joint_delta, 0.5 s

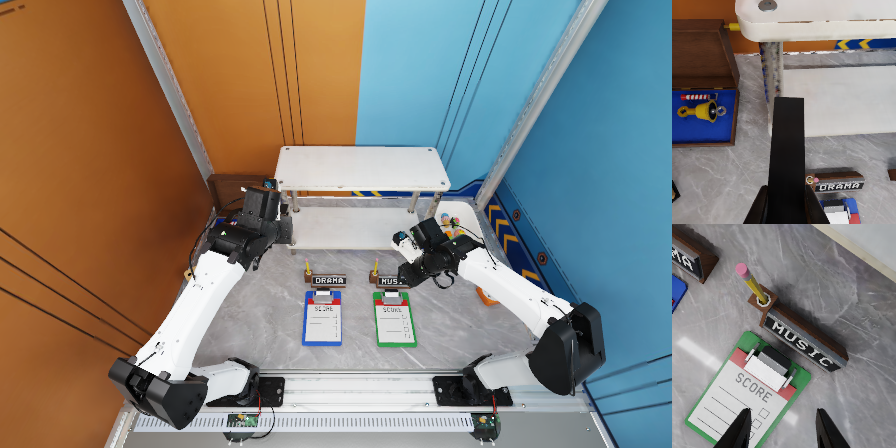R joints 27 80 66 -53 -5 -6, 279 -146 141, 29 24 -93, 56 -83 -4, 43. L joints -21 71 83 -53 -12 -12, 331 216 311, 76 -6 -65, -7 -100 1, 22. Camera -143 75 863, 65 -1 -76, -1 -100 1

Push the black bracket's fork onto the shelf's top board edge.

R367489473432476401501 L400590682375396409478
